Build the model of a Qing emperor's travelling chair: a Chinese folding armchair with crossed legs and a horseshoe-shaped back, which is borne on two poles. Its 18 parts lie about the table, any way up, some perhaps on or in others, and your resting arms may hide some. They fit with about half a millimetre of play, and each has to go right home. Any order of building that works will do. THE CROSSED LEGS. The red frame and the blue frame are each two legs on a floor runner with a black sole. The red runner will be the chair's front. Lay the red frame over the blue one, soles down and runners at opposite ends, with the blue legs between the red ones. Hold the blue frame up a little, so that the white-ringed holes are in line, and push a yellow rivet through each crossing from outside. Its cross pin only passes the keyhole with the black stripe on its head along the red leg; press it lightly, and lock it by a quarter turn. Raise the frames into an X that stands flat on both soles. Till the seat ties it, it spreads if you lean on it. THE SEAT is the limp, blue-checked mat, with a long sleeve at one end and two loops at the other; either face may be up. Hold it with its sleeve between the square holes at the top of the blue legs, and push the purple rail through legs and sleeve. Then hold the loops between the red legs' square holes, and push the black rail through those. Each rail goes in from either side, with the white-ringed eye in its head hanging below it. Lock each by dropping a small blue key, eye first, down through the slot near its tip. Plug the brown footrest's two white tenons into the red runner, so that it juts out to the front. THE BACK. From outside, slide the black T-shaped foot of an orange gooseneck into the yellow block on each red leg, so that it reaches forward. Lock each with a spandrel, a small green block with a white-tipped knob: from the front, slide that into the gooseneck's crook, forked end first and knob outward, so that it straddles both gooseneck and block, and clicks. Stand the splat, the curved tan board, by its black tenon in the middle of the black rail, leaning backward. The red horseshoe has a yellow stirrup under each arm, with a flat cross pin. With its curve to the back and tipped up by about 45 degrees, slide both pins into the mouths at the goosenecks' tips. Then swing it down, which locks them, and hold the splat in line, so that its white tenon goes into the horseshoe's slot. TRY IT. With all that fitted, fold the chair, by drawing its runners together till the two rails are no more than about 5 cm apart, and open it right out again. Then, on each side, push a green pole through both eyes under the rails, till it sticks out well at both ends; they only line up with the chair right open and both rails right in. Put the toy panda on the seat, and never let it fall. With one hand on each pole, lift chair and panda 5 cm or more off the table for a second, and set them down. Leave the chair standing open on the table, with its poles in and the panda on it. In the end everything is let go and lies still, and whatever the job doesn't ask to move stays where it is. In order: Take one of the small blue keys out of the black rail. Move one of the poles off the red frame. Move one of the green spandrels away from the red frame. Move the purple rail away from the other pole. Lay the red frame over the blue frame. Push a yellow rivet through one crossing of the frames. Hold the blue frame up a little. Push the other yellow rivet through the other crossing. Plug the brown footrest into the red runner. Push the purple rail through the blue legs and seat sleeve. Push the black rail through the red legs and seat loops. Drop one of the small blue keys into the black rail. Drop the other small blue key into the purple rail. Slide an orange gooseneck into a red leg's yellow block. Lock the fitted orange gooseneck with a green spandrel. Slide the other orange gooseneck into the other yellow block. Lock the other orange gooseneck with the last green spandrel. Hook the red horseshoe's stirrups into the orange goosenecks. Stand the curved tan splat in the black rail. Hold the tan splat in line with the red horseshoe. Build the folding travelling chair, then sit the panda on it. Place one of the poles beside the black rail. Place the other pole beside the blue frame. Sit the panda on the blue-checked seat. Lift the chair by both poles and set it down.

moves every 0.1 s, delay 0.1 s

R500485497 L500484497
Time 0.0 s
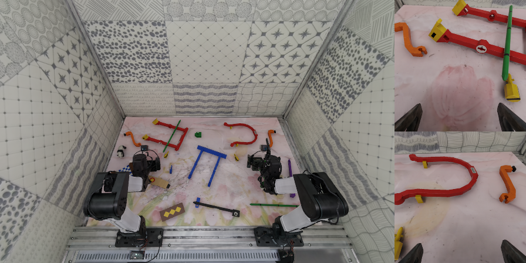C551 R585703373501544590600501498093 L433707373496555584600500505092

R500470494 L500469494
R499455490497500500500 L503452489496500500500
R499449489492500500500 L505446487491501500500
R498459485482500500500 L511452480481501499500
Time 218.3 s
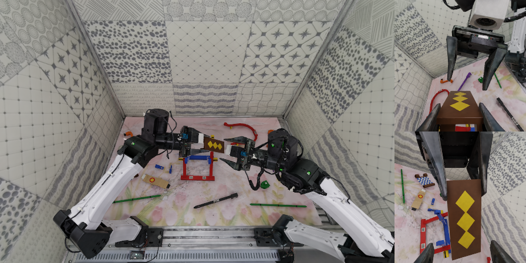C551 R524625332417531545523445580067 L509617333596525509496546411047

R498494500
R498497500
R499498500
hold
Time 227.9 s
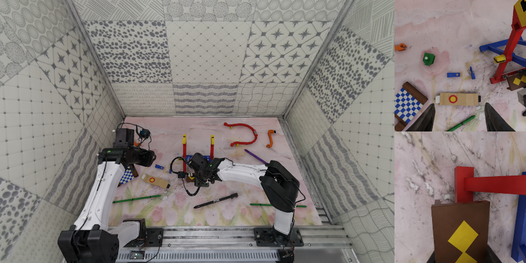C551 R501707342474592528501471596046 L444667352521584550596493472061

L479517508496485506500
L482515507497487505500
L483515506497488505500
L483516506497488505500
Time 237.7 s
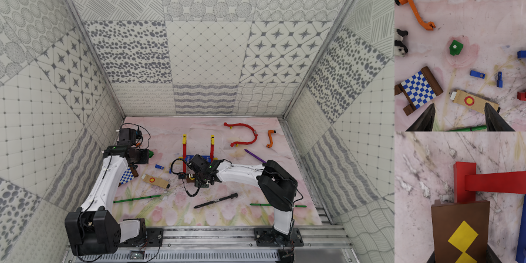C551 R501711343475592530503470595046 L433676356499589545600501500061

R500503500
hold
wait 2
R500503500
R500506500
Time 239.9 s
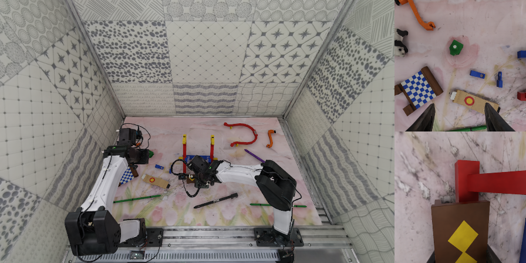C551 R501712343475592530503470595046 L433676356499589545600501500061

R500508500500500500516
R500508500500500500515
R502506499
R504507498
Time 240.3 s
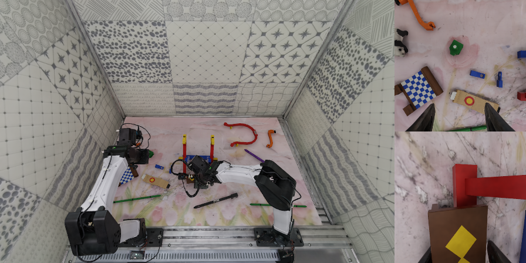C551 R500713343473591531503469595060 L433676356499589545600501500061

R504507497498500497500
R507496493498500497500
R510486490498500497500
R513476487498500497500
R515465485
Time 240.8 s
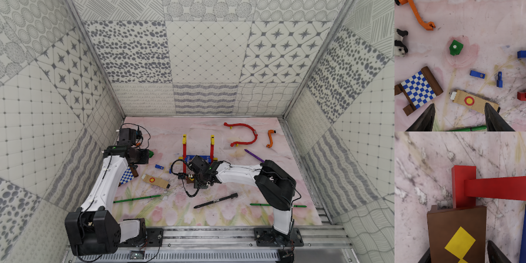C551 R501713343474591531504469595060 L433676356499589545600501500061

R511466488
R503469493
R499477497502500503500
R497480498502500503500
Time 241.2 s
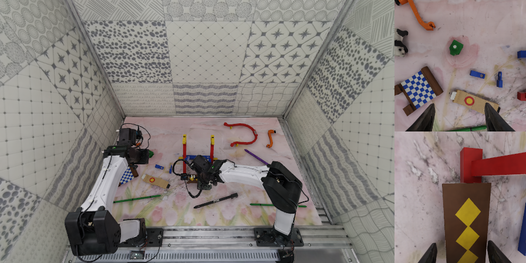C551 R505709340477593528503472596060 L433676356499589545600501500061

R496480499503500503500
R496480500503500503500
R495481501503499503500
R496485502503500503500
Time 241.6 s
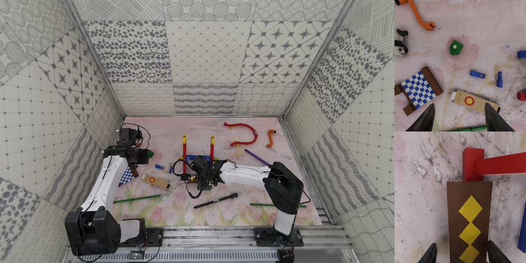C551 R505708339477593528502472596060 L433676356499589545600501500061

R496490503
R497495503
R498497503
R499499502
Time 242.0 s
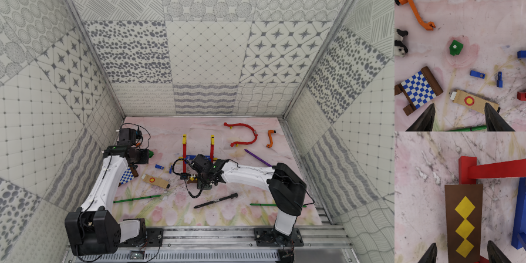C551 R504705339475592529503471596060 L433676356499589545600501500061

hold
hold
hold
R499490496502497505485 L489508493498495500500
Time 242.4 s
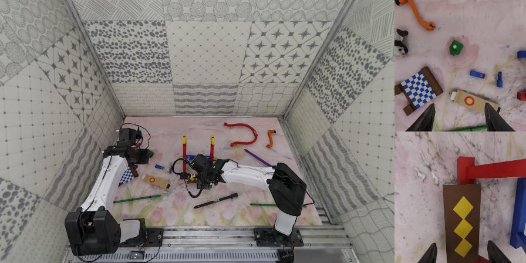C551 R504704339475592530503470595060 L433676356499589545600501500061

R499481492505493510485 L477516487496489500500
R500477490506492511491 L473520484495488500500
R500476487507490512495 L470525480494485499492
R498479486507488513500 L469524480494485499492
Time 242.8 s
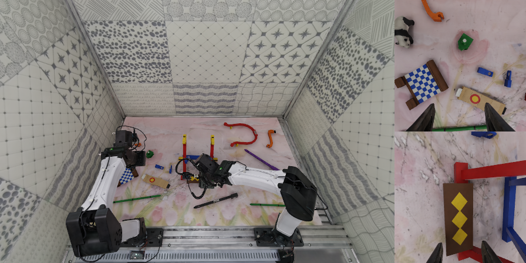C551 R505697338467588534503465594045 L427680353496591541600500508060

R499485485506488511500 L471522481495485500500
R497481486507488513500 L470522481495485500500
R493475487508489515500 L469524480495485500500
R493477488507490514500 L470523481495485500500
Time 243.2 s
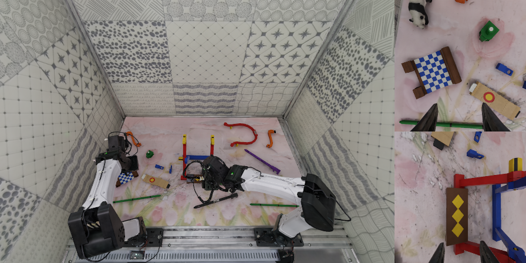C551 R506691335456582537500459591042 L419686349492593536598500521054

R488470492505492515500 L471524481495485500492
R484466496503493515500 L472526482494486499492
R482465497502494516500 L471527481494486499500
R482459499501495516500 L470527480493485498500
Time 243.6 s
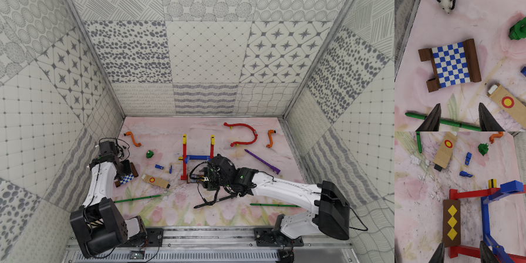C551 R504680332441571539502453588042 L408692343487595529592501538047

R481452501501497518500 L471526480494486498500
R480447502501498519500 L471527480494486498500
R486462501500498515500 L482521485495490499500
R488464500499498514500 L492514490496495500500
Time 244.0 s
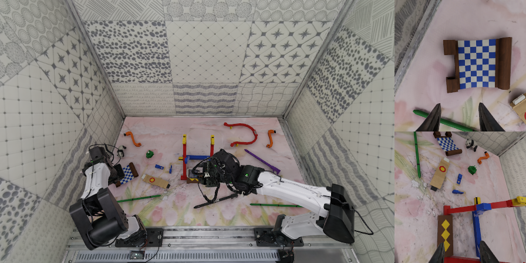C551 R500667332430561539506452587042 L398699338485596522586501552047

R489462500499498514500 L499508494498498500500
R488453500499498516500 L500507494
R491461500500498514500 L501508494
R495460501500498514500 L501508493497498499500
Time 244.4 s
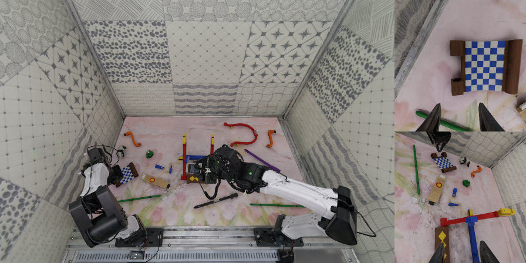C551 R497657332423552538511453588042 L396700338484596522585502553047

R497460502499498514500 L501507494
R498453504499498515500 L500504496
R506465516500500511500 L500503497
R514483526499502506500 L500501498
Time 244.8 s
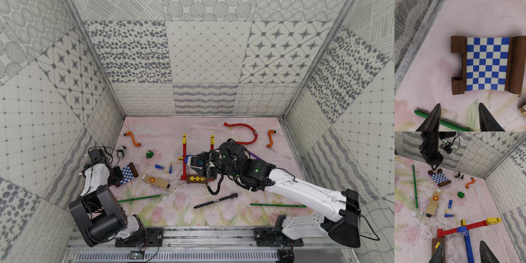C551 R496647332418544537515454588042 L397701337484597520584502554047

R519501533499504501500 L500501498
R520513532498504497500
R520520529498502495500
R520527529498502493500
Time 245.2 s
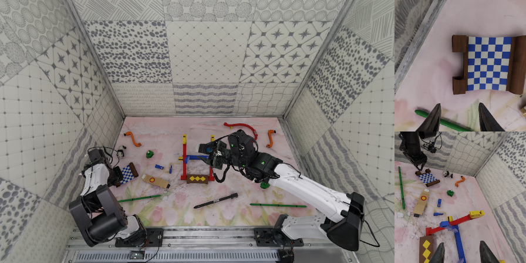C551 R504643342420541543524456586042 L396701337484597519584503555047

R513524520498500494500
R514527518497500493500
R518530520496501493500
R524534524496502492500
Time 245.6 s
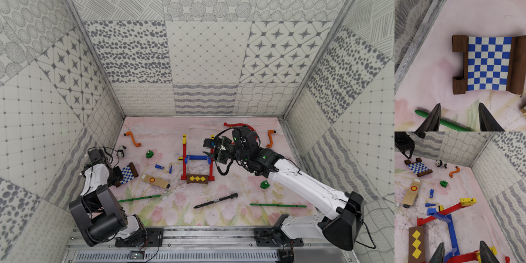C551 R509646349424545547526456586042 L396701337484597519584503555047

R518530519496501493500
R519533515495500493500
R522535516494500493500
R528538519494501492500
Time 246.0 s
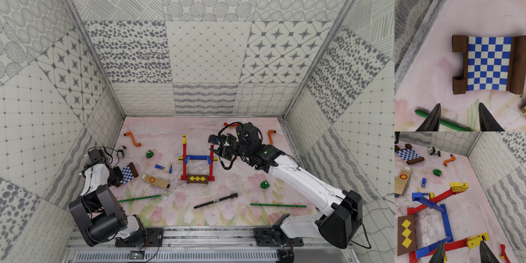C551 R517652357429550550528456585042 L396701337484597519584503555047

R522534515494501494500
R521535511494500494500
R524535511493500494500
R531538514493501494500
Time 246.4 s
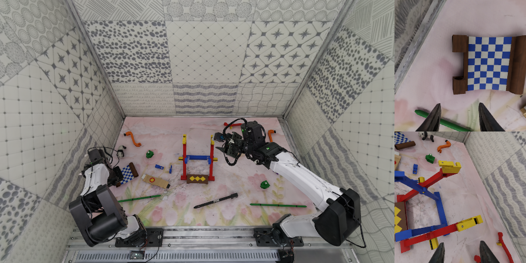C551 R526657362435556551531457585042 L396702337484597519584503555047

R524533511493500495500
R524534507493500496500
R526534507492500496500
R532537508491501496500
